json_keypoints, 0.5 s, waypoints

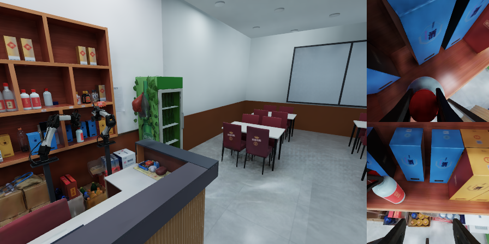R 249 -311 271, 80 3 -59, 3 -100 0, 62. L 366 -153 194, 60 -42 -68, -57 -82 0, 31. Camera -2008 660 786, 61 -76 -24, -78 -62 0
{"right": {"points": [152.9, -313.8, 342.6, 247.9, -269.6, 271.2, 250.7, -351.6, 271.3]}, "left": {"points": [294.0, -102.2, 275.1, 351.7, -173.5, 193.6, 380.7, -131.7, 193.5]}}

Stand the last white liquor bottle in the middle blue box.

{"right": {"points": [152.9, -313.8, 342.6, 247.9, -269.5, 271.2, 250.7, -351.8, 271.3]}, "left": {"points": [287.2, -99.7, 298.8, 358.6, -161.5, 224.1, 369.9, -144.9, 223.9]}}
